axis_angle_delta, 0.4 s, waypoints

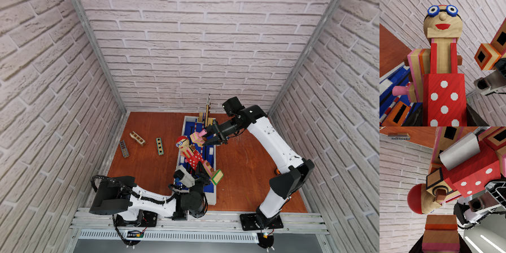R 246 -5 345, -27 86 -43, -93 -35 -13, 31. L 174 23 257, 100 1 -1, 2 -69 72, 46. Camera -118 50 890, 63 1 -78, 2 -100 1

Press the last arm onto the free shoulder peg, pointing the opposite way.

right position: 0.4 -0.6 -0.2; rotation: -0.69 0.45 -0.57 1.5; gripper: 0.0
left position: 1.2 -2.5 -1.6; rotation: 0.17 0.38 -0.91 19.2; gripper: 0.0
